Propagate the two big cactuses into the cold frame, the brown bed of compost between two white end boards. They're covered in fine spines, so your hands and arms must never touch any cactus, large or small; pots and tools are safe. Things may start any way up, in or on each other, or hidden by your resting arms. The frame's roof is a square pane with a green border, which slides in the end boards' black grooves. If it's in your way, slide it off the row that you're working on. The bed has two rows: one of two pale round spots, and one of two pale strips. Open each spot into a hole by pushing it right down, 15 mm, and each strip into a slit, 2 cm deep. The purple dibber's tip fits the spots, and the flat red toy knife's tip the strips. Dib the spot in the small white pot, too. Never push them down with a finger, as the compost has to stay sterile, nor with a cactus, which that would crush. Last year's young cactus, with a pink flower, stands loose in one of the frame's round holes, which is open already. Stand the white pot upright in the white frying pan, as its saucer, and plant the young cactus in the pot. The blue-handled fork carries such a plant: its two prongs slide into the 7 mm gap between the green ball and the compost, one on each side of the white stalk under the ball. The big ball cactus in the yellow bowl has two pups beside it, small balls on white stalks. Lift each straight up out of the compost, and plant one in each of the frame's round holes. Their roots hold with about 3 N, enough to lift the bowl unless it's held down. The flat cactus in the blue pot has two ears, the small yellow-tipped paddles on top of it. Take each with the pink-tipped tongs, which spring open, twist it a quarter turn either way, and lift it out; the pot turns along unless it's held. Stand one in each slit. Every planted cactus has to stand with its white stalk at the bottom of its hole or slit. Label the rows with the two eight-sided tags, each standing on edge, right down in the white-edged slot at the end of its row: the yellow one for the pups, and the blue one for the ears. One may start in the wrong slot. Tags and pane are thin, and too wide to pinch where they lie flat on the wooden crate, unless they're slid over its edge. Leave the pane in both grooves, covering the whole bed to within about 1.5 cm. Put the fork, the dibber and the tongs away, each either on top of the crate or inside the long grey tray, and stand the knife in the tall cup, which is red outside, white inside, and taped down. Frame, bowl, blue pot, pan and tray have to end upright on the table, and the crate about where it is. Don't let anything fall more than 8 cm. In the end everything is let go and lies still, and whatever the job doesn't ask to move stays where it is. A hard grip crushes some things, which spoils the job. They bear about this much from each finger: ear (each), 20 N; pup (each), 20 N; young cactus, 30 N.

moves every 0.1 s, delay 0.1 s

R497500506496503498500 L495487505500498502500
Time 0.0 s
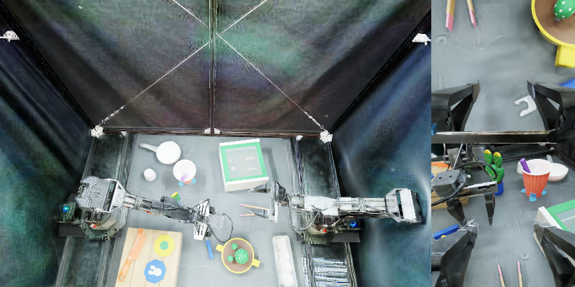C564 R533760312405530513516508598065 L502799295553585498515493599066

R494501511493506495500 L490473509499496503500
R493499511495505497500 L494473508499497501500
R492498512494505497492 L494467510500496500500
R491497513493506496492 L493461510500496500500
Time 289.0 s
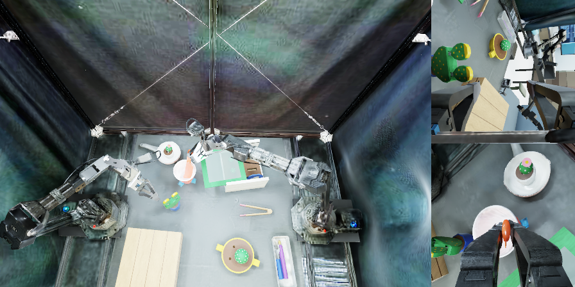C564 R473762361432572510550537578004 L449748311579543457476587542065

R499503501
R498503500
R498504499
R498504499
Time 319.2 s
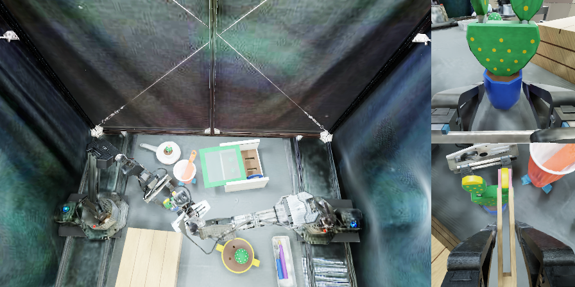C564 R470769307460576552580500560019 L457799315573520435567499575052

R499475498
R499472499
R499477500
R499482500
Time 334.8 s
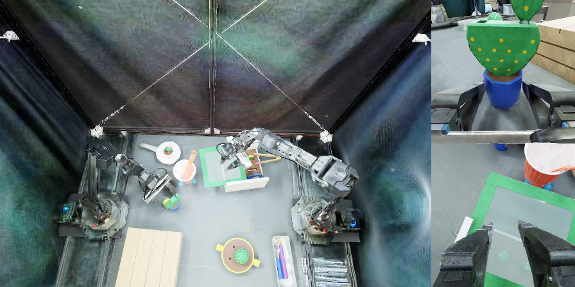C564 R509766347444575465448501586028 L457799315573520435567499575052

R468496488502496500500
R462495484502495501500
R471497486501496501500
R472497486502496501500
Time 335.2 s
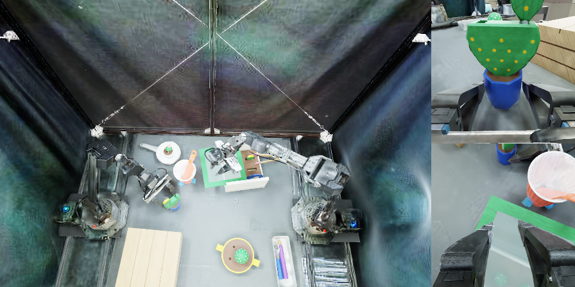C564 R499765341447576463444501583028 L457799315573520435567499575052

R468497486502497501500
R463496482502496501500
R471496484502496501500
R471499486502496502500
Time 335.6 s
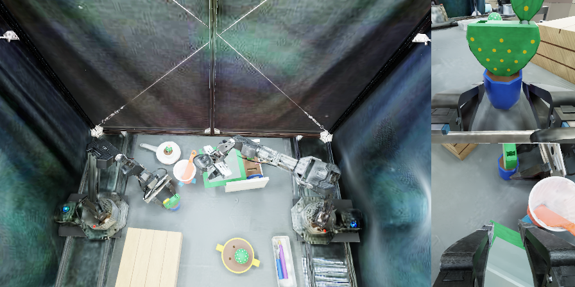C564 R489765335448577462440500580028 L457799315573520435567499575052

R470501489501497502500
R470502488501497502500
R473500488501497502500
R480500492
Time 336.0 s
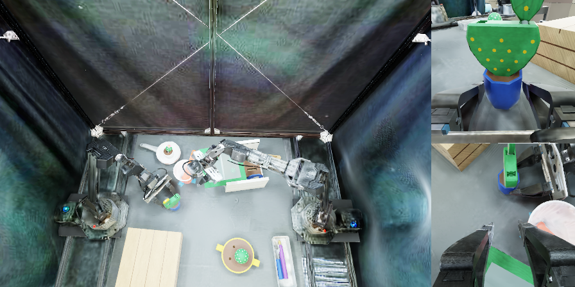C564 R480766330450577460437499578028 L457799315573520435567499575052

R485502497
R487504501500499501500
R488505501
R489502501499500501500
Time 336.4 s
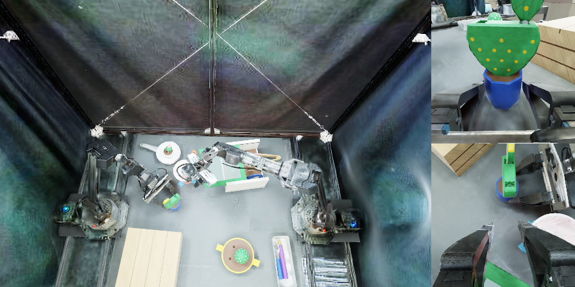C564 R475769329450577459436499577028 L457799315573520435567499575052

R490503499
R490501499
R490501499499499502500
R491501499
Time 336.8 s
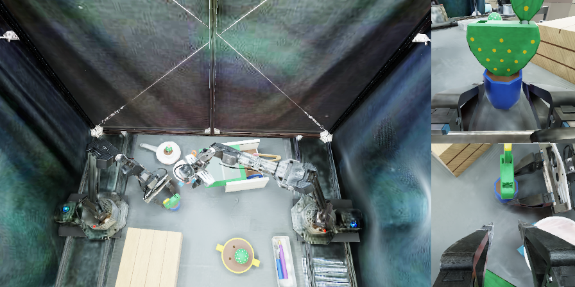C564 R473771328451577458436501577028 L457799315573520435567499575052

R493498500
R494495500
R495495501
R496496500
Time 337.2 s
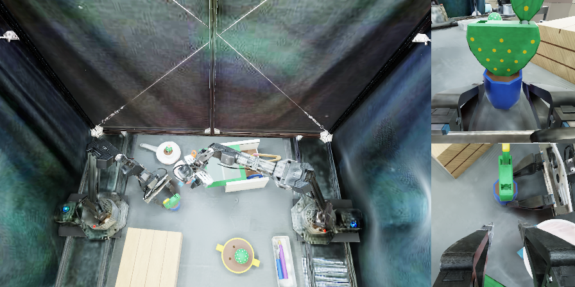C564 R472772328451576457436502577028 L457799315573520435567499575052

R496494500
R497496500
R498498500
hold
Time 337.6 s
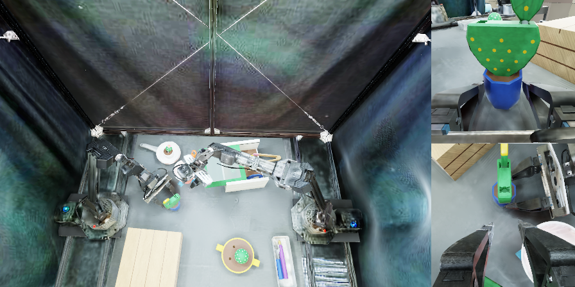C564 R471771328450576457435501576028 L457799315573520435567499575052

hold
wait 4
R511490499501500501500
R523481498502502502500
R533478506501503503507
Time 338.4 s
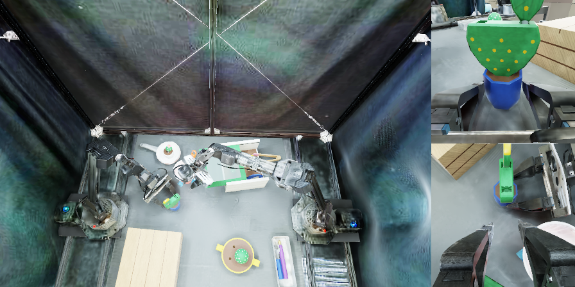C564 R473771327451576457435500576028 L457799315573520435567499575052

R537482515500504503507
R540490524498506502500
R530494522498506501500
R529497521498505501500
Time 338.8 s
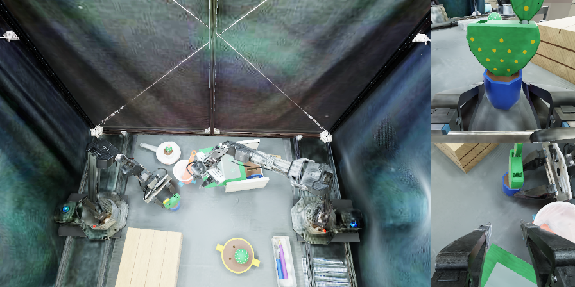C564 R484766331447574459437498578033 L457799315573520435567499575052

R533501520497504501500
R537501523497505502500
R530500521497505501500
R531501519497505501508
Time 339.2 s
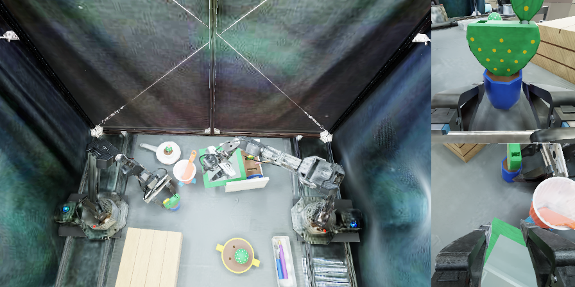C564 R494766337444572459440499580033 L457799315573520435567499575052

R534501517497504502508
R538502520497505503505
R531502519497506501500
R531502517497506501505
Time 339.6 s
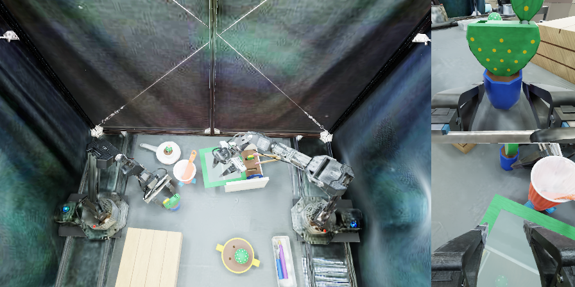C564 R504766343440569460444498583041 L457799315573520435567499575052

R535503514497505502505
R540503518497506503500
R532503516497506502500
R532504514497506502505
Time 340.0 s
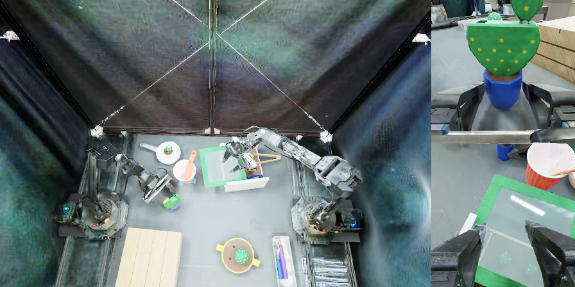C564 R515766349435566462448498586045 L457799315573520435567499575052

R535505512496505502505
R541506515496506502500
R532505513496506502500
R532507511497506502505
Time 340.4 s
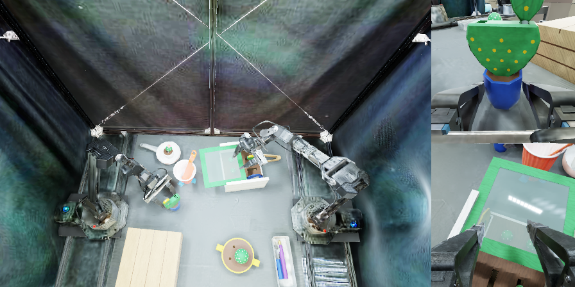C564 R526767354431563465453498588049 L457799315573520435567499575052

R535509509496506503505
R541511513496507503500
R532510510496506502500
R531511509496506502505
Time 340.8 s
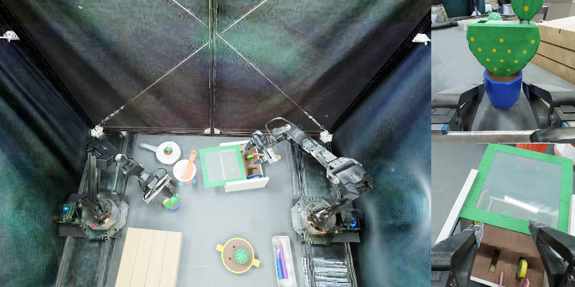C564 R537769359426559468459497591054 L457799315573520435567499575052

R533513507496506503505
R540517510495508503500
R531514508496507502500
R529517506495506502500
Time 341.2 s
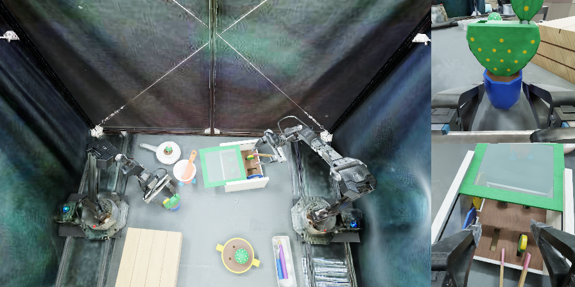C564 R548772363422556473465496594058 L457799315573520435567499575052

R530522506495506503500
R536526509494508503500
R528520506494507503500
R524523506494507503500
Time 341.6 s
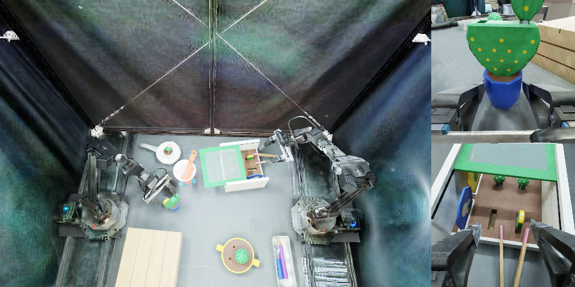C564 R556776366419553477471496596058 L457799315573520435567499575052

R522526507495506503500
R523528507494507503500
R521525506495507502500
R514518503495505502500
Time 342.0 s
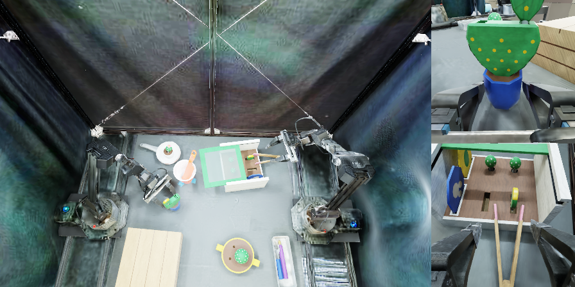C564 R563783371415550482478497597058 L457799315573520435567499575052

R510517500495503502500
R508516498496503501500
R508515499496503501500
R508513498496503501500
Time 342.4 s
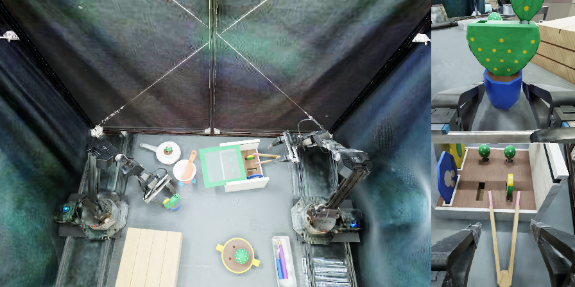C564 R567788373414548485482497598058 L457799315573520435567499575052

R507512497496502501500
R507512497496502501500
R506512498496502501500
R507512498496502501500
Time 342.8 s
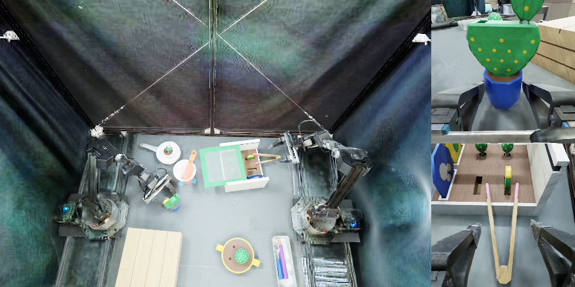C564 R568791374413547486483498599058 L457799315573520435567499575052

R505509497497502501500
R504506497497502501500
R504504497
R503504496497501500500
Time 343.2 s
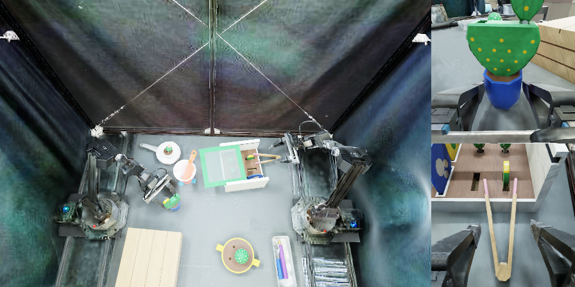C564 R569793375412546487485499599058 L457799315573520435567499575052

R503503496
R503504496
R503504496
R502503496
R501501496
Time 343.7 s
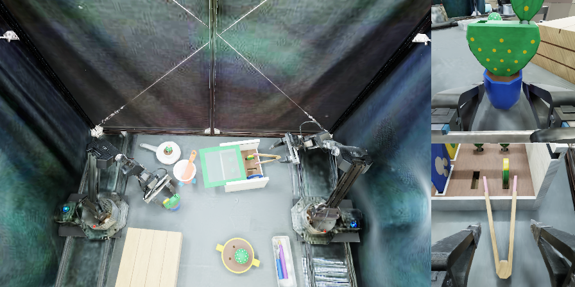C564 R570793375412546487485500599058 L457799315573520435567499575052

R500500497
hold
hold
hold
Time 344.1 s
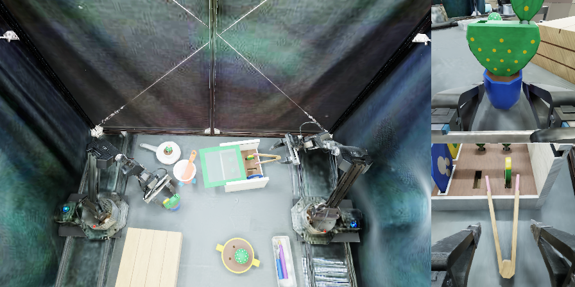C564 R570794374412546487485501599058 L457799315573520435567499575052

hold
R496504499
R492509499
R492507500
R490507499
R490507498
R490508498
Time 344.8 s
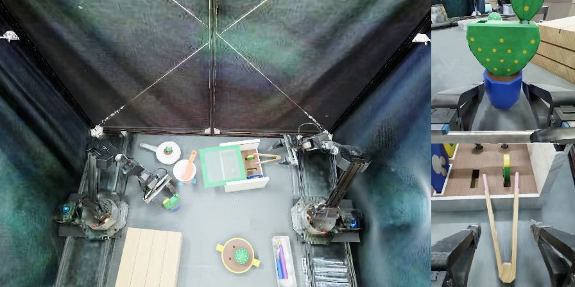C564 R568796374412546487487502599058 L457799315573520435567499575052

R492505498
R491505498
R491506498
R490507498
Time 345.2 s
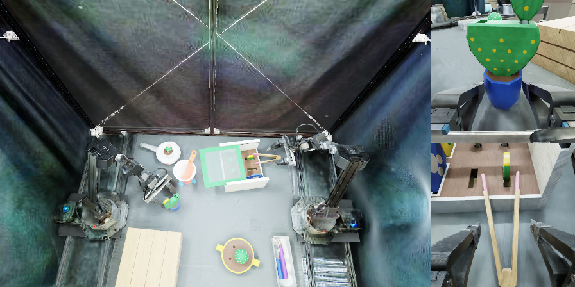C564 R566798374412546487487502599058 L457799315573520435567499575052

R491506498
R493504498
R495502498
R496501499
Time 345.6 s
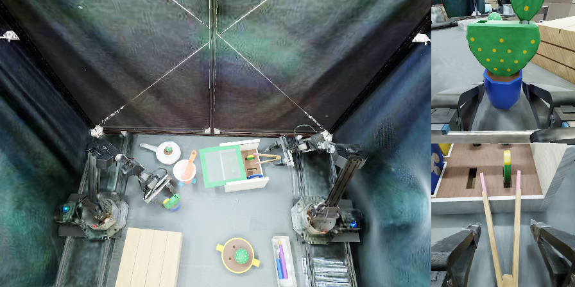C564 R565799373412546487487502599058 L457799315573520435567499575052

R497501499
R497500499
R497500499
R497501499
R498501500
hold
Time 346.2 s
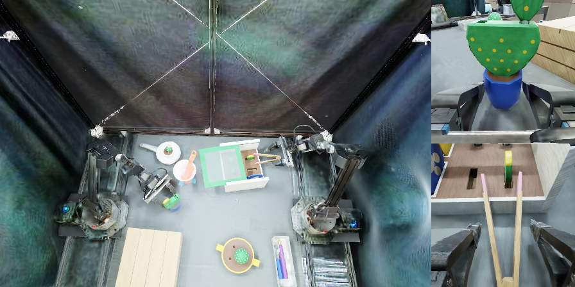C564 R564800373412546487486501599058 L457799315573520435567499575052

hold
hold
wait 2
R500500500500500500468
R500500500500500500468
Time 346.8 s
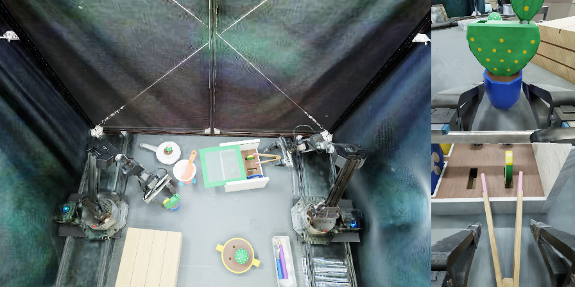C564 R564800373412546487486501599052 L457799315573520435567499575052

R500499500500500500480
R500499500500500500495
hold
hold
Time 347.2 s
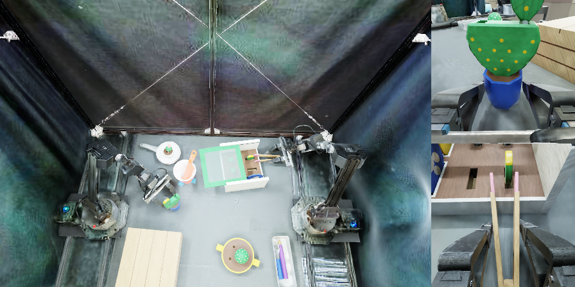C564 R564800373412546487486501599030 L457799315573520435567499575052

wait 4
R500499500500500500507
R506495502
R512490504
R513474503501499501500
R513460505502499502500
R498450500503496501500
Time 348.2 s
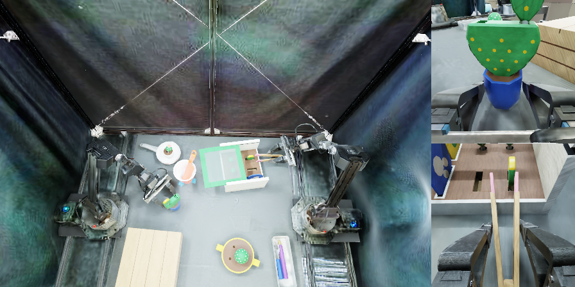C564 R566795372412546485484502599030 L457799315573520435567499575052

R484446494502493500500
R473457491503492498500
R466469489503491497500
R465476491503492496500
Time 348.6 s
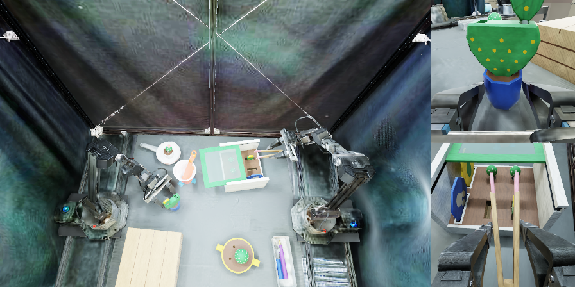C564 R561779370414547479477501597030 L457799315573520435567499575052

R477485496502495497500
R477488497503495497500
R472488496503495496500
R464486493504494496500
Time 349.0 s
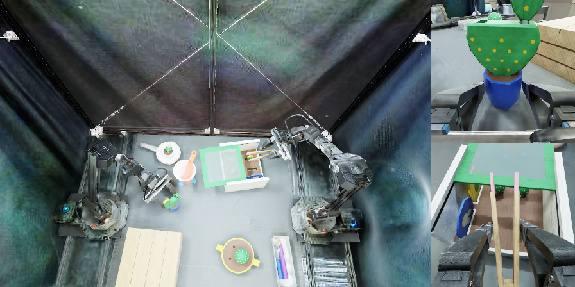C564 R551774366418551473469501595030 L457799315573520435567499575052

R473489494503495498500
R474490495503496498500
R471488496503497497500
R463486491504494497500
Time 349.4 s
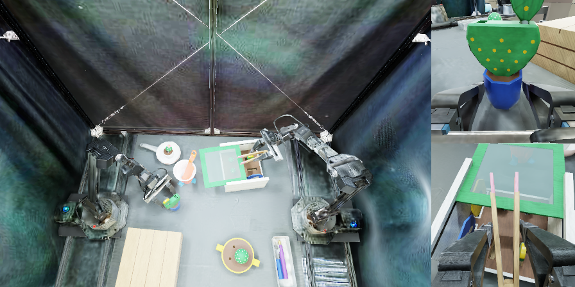C564 R541771362422555468463501593030 L457799315573520435567499575052

R473489494503496498500
R473491494503496498500
R470491494503496497500
R462491490503495497500
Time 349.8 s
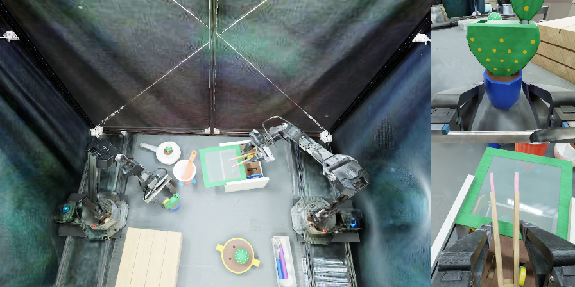C564 R531769358427558465457501590030 L457799315573520435567499575052

R472494493503496498500
R472495493503497498500
R469496493503497497500
R462495488503496497500
